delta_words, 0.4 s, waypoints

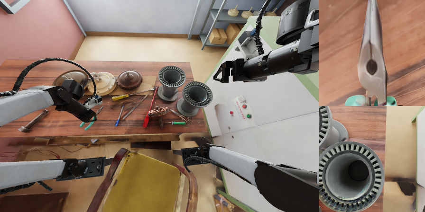R 274 272 252, -6 89 46, 100 2 9, 93. L -366 543 166, 1 100 -4, 86 -3 -50, 43. Camera 588, 4 91 42, 100 -5 0

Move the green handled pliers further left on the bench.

L left 63 down 22 away 20 tipaway 3 ccw 12 tipleft 1 close 43
